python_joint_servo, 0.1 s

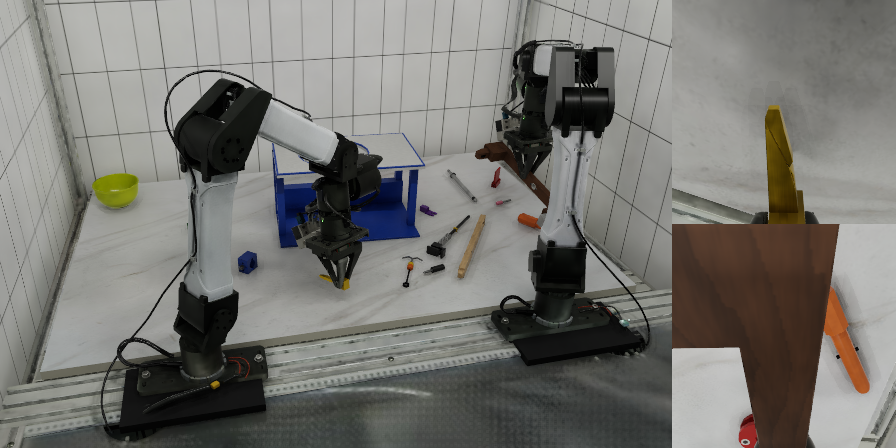R joints -17 101 91 -79 0 -25, 308 -400 147, 0 0 -100, 14 -99 0, 12. L joints -56 99 65 -58 9 -87, 141 46 53, -14 -6 -99, 51 -86 -2, 13. Camera -759 259 685, 85 -19 -49, -22 -98 0
right.servo_j([-0.298, 1.760, 1.580, -1.386, -0.002, -0.438])
right.gripper.move(0.012)
left.servo_j([-0.973, 1.725, 1.140, -1.007, 0.149, -1.516])
left.gripper.move(0.013)

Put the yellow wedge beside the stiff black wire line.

right.gripper.move(0.000)
left.servo_j([-1.053, 1.841, 1.286, -1.006, 0.152, -1.608])
left.gripper.move(0.000)
